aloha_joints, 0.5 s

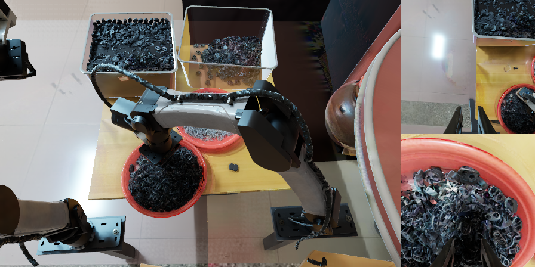R joints 64 128 104 -65 0 17, 189 89 48, 1 1 -100, 73 -68 0, 32. L joints 14 77 98 -83 7 10, 277 347 314, 48 -1 -88, 2 -100 2, 20. Camera -121 5 714, 50 -3 -87, -6 -100 0
[0.239, 1.345, 1.702, -1.447, 0.122, 0.181, 0.21, 1.122, 2.238, 1.813, -1.142, 0.002, 0.297, 0.34]

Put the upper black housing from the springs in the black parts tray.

[0.239, 1.345, 1.702, -1.447, 0.122, 0.181, 0.22, 1.123, 2.219, 1.822, -1.166, 0.023, 0.330, 0.47]
